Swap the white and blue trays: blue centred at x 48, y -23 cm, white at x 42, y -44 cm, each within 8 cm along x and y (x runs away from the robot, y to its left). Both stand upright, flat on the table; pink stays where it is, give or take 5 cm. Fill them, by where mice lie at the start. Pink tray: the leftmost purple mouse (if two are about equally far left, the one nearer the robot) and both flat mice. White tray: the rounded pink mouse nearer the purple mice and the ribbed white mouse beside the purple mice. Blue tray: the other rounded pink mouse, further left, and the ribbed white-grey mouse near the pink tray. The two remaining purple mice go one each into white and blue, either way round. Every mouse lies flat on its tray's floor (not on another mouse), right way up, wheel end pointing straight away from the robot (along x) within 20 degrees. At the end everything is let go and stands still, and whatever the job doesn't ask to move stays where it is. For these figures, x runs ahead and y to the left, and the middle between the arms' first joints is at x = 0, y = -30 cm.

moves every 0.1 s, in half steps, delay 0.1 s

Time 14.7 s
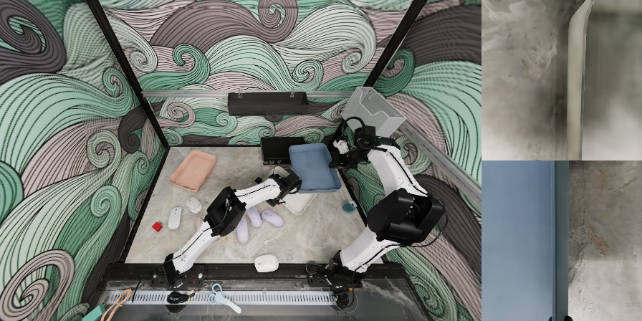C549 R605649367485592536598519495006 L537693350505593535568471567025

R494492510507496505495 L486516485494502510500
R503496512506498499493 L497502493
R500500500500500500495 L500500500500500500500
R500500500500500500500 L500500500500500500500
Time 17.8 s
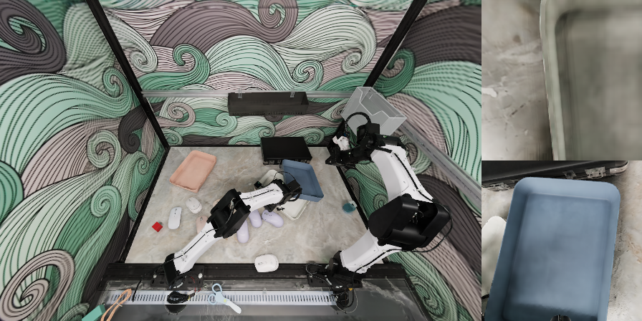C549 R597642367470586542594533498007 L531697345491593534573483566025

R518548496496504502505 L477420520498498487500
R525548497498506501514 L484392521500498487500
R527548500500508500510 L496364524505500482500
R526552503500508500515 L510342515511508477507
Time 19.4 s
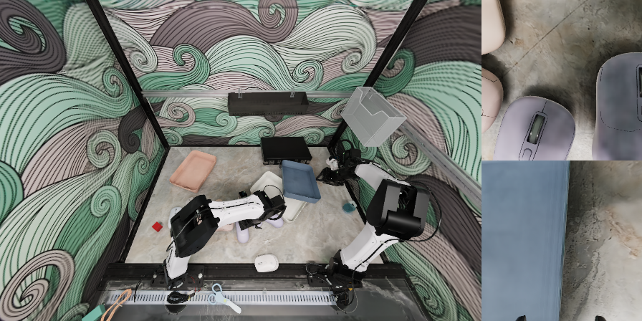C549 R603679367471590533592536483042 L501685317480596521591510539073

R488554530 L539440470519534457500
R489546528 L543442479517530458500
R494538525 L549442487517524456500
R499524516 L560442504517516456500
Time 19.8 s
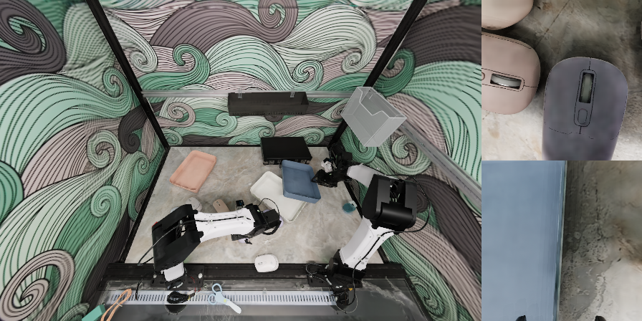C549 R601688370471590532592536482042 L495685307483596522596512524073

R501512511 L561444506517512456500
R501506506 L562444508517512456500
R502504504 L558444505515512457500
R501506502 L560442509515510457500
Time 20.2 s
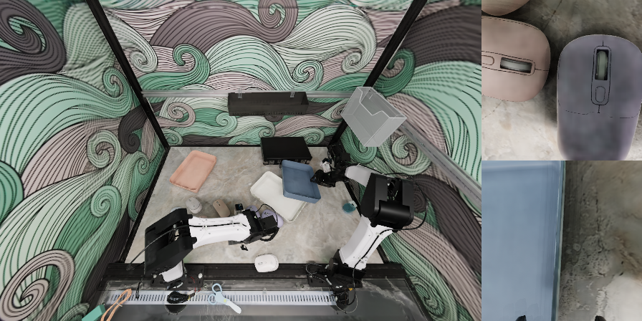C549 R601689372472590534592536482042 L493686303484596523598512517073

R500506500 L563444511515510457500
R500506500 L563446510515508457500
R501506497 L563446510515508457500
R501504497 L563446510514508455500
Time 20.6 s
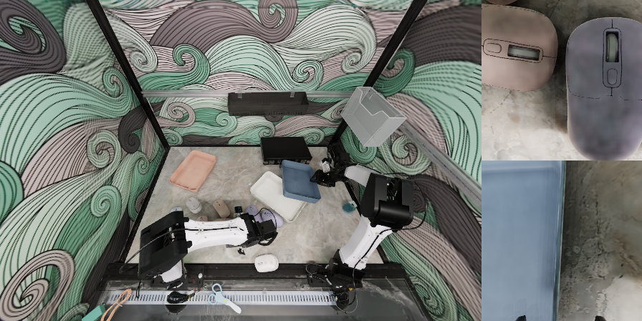C549 R601690372473590534592534482042 L491686300484596523598513513073

L566444517514506455500
L568444520514504455500
R500500500500500500492 L571444523514504455500
R500500500500500500492 L571446523514502455500
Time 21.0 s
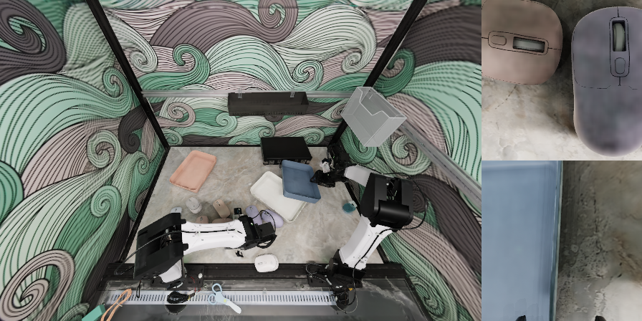C549 R601690372473590534592534482040 L490686299485596523599513511073

R500500500500500500485 L571446523514502455500
R500500500500500500485 L571446523514502455500
R500500500500500500485 L566448521513502458500
R500500500500500500486 L555458518510502466500
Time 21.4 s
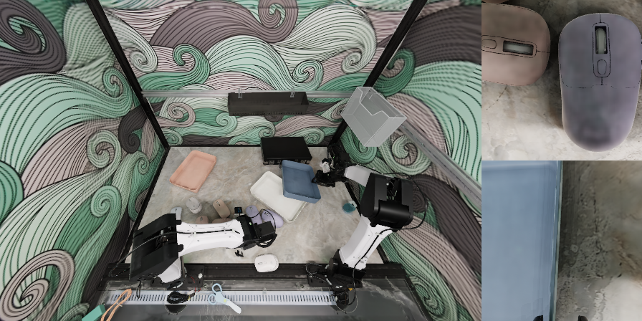C549 R601690372473590534592534482020 L493684300491596526599506511073

R500500500500500500489 L545470514508500476500
R500500500500500500492 L532482511506500484500
R500500500500500500495 L519492506503500492500
L506498504
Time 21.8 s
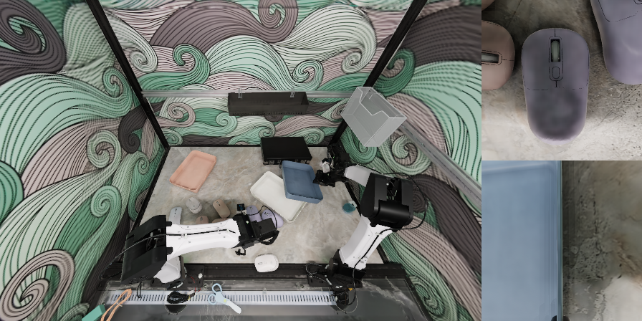C549 R601690372474590534592534481002 L498680302502596529599495510073

hold
hold
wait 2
R500482496502498499499 L494510514500498504500
R498464492505498496499 L490524529501496506500
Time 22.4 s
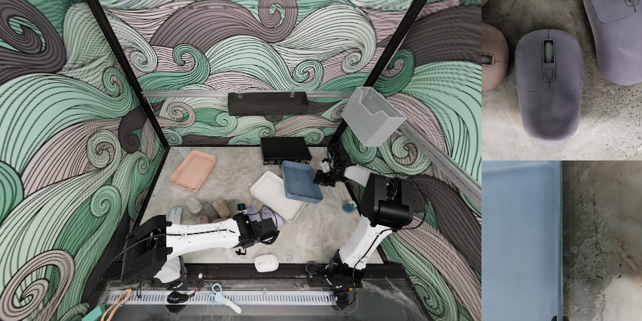C549 R601690372474590534592534481002 L499680302504595530599493510073

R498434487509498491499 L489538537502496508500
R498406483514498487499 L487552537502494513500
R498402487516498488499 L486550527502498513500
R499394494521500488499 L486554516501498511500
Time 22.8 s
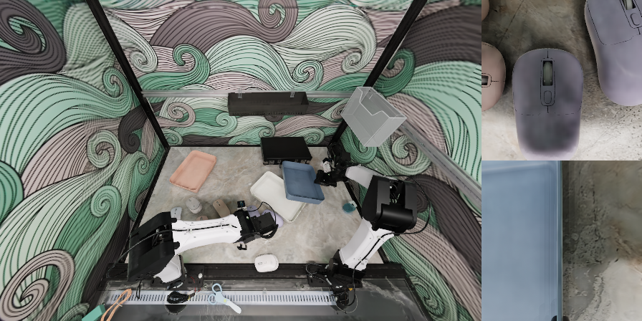C549 R601685370477591535594531482002 L499683307502595530599494512073

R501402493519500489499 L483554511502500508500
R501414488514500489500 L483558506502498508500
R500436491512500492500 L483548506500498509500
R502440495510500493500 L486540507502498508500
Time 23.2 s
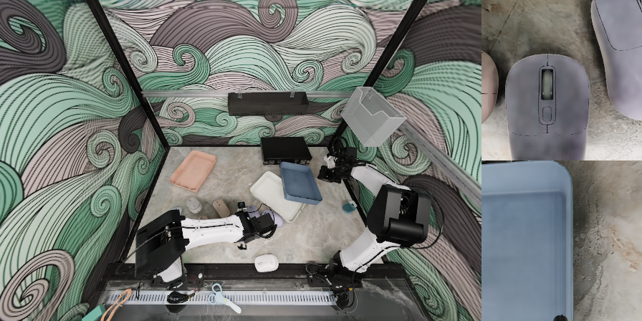C549 R601674369481589541595527485000 L499688308502595530599495512073

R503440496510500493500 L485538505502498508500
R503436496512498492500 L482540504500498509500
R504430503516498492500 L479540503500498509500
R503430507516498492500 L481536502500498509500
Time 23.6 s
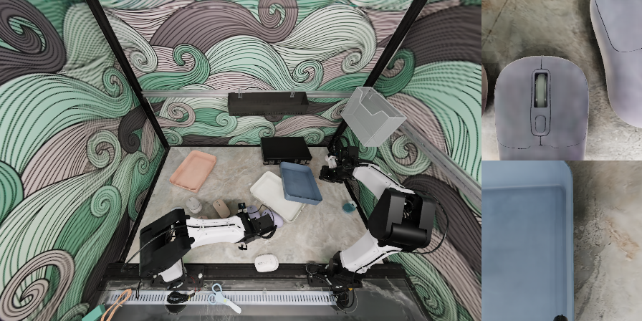C549 R601671366482590540595526485000 L500691308502595530599494512073

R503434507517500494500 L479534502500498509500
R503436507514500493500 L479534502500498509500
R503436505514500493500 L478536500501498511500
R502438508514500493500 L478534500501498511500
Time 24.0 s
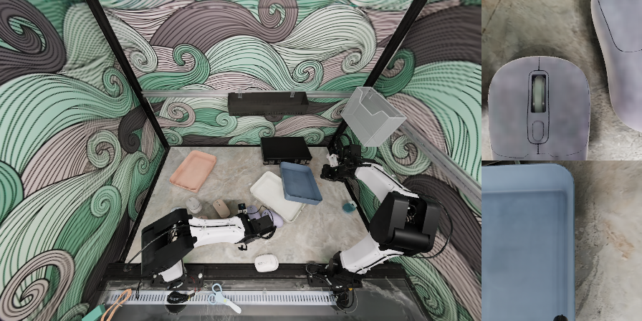C549 R601667366484589542596524486000 L500693308503595531599494512073

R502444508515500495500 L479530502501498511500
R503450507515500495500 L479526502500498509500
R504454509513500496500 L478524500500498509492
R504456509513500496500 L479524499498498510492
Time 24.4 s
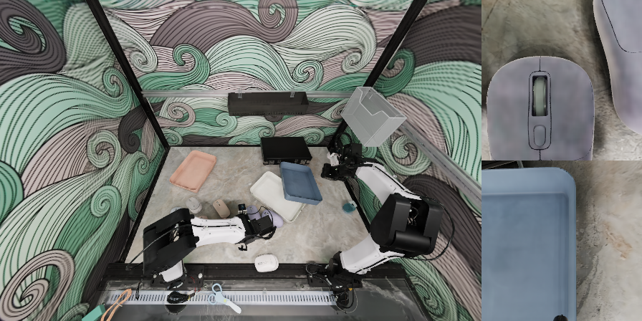C549 R601665366485589543596523486000 L500694309502595531599494512072

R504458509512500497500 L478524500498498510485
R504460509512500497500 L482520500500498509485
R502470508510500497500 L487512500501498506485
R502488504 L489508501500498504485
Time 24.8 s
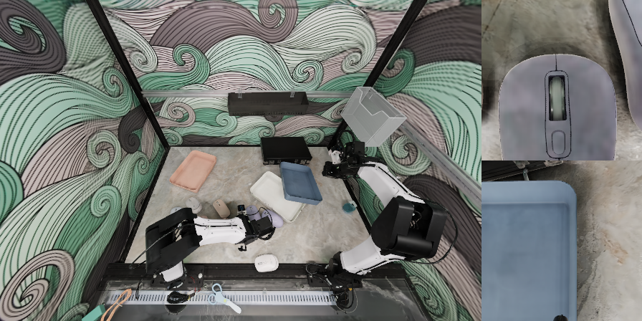C549 R601661367486587547597523487000 L499696308500595530599496512057

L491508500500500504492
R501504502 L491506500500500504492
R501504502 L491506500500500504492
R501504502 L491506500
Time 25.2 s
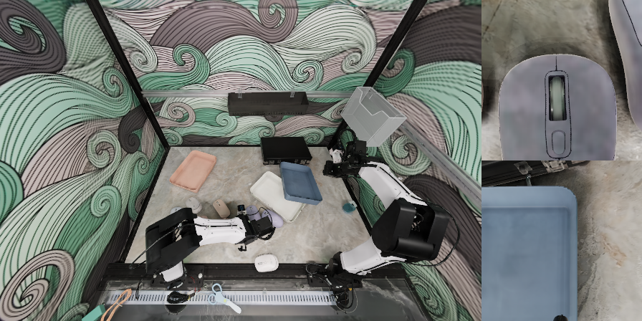C549 R601659367486586548597522488000 L498696308500595531599496512056

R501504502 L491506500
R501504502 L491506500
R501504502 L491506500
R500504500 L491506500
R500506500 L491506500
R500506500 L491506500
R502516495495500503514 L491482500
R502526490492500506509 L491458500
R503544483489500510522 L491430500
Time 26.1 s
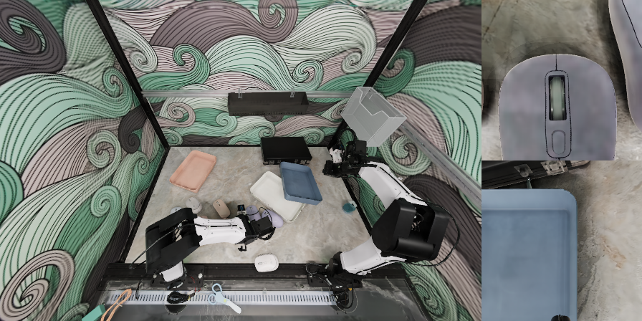C549 R601659367486586549597522488007 L498696309499595531599497512056

R502560477485500514514 L496400500
R500558478485500514509 L510398502
R498560483485500514516 L507400505503500492490
R495562485486498516516 L496414506
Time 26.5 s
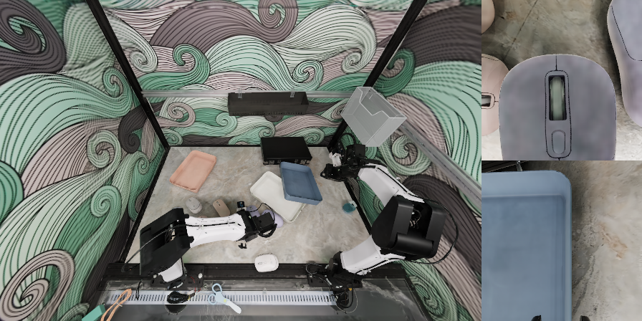C549 R602665365484588544596525486028 L497687309496595530599500513056

R493572486485498519509 L485420514
R492578488483498519500 L481418525500504496490
R487574495486498518500 L470422539501506493490
R481570502490498516500 L464430549501508493490
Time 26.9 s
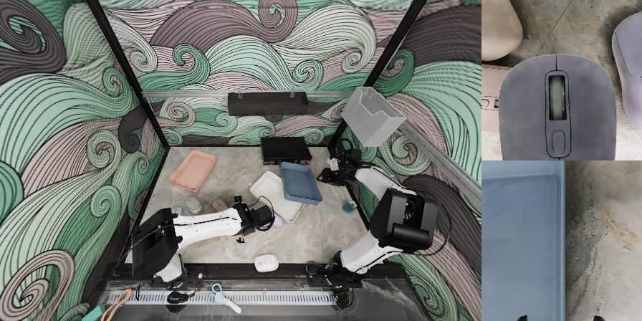C549 R602675364479590538594529484040 L493680312494595530599502514056

R480568510493498512500 L460440555500510491490
R478566515496500511500 L461450557500512491490
R476566519497500508500 L463458556499516489490
R469564519497500508500 L466462554501516488490
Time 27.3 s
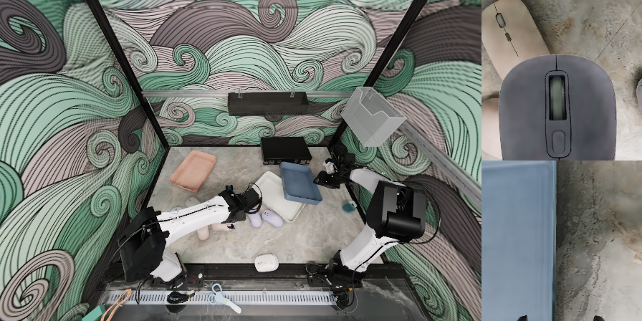C549 R601684366476590536594532484040 L483675323492595530599503516056

R475546512497500508500 L469466555503518488490
R484530503497502508500 L470468557503518488490
R489516496496502506500 L472470560504518485490
R490514494496502506500 L472468562504518485490
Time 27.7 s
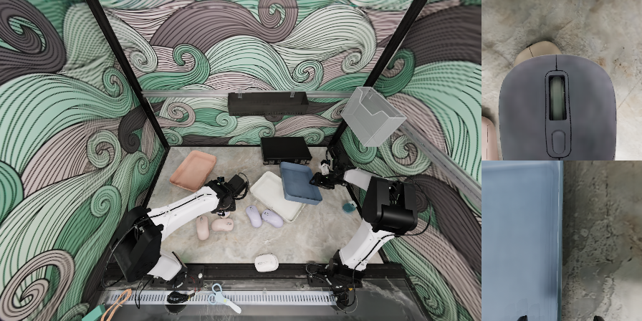C549 R599690369475590536594532485040 L473674332492596528599505514056

R488514490495502507500 L476468565506518484490
R488516490495502507500 L478468569506518486490
R490514489495500507492 L480468574508518485490
R491512491495500504492 L482468582511518486490
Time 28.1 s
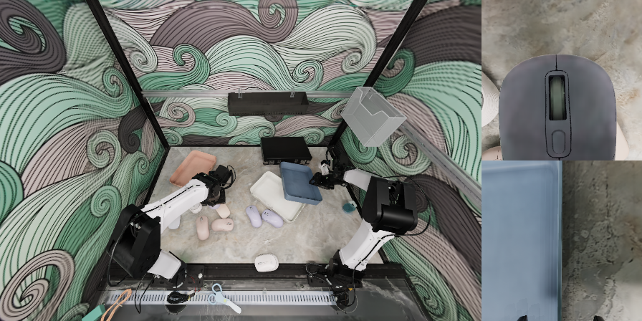C549 R599690369474590536593533484039 L463675340492596525599505512056

R493506495497500504485 L481468585511518486490
R496502497498500501485 L481468585513518485490
R497500499498500501485 L480468587513518485490
R500500500500498500487 L480468587513516485490
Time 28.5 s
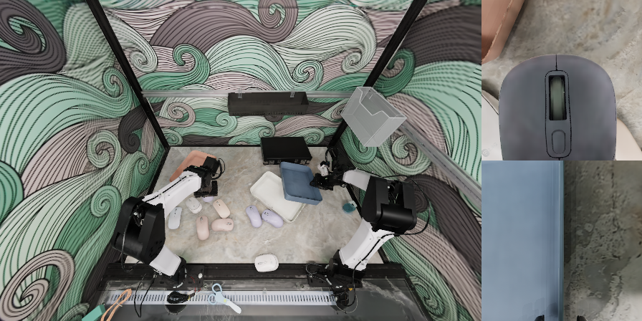C549 R598691368473590535592535483018 L454676350493597524599504509056

R500500500500498500490 L479468590515516486490
R500500500500500500493 L477468591515516486490
L475470590516516488490
L474470593516516488490
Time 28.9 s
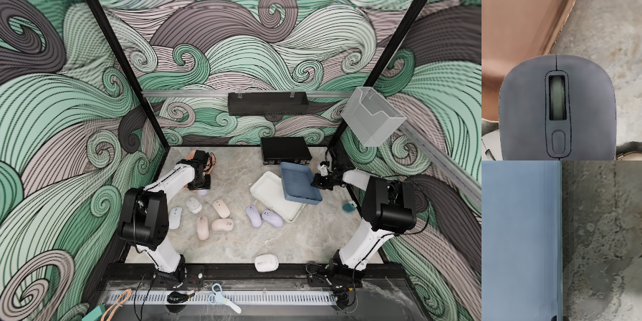C549 R598691368472589535592535483003 L445678360495597523600503507056

L474470593516516488490
L475470595517516489490
L491464573517514489490
L495464567517514489490
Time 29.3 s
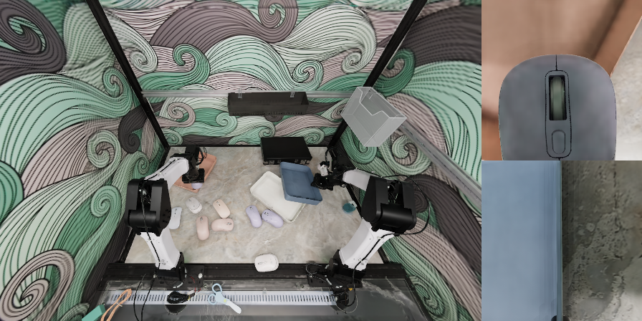C549 R598691368472589535592535483003 L436680370497597523600502505056

L496464564515514490490
L491466569515512490490
L498466555515510490490
L501466544514508491490
